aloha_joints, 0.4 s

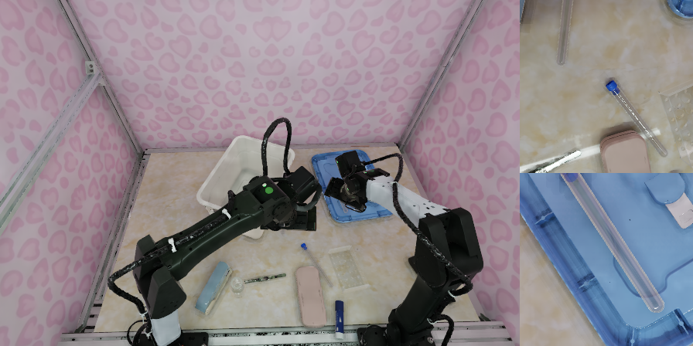R joints 14 102 75 -39 9 41, 413 -225 103, 43 -4 -90, -43 -89 -17, 80. L joints -54 104 105 -68 -5 -45, 258 -32 219, 30 -26 -92, -18 -96 22, 94. Camera -112 52 885, 63 0 -77, -2 -100 -2
[-0.940, 1.814, 1.825, -1.180, -0.090, -0.781, 0.99, 0.248, 1.778, 1.314, -0.673, 0.149, 0.708, 0.84]

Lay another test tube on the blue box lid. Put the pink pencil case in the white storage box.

[-1.121, 1.893, 1.882, -1.342, -0.181, -1.057, 1.00, 0.382, 1.702, 1.293, -0.701, 0.097, 0.813, 0.84]
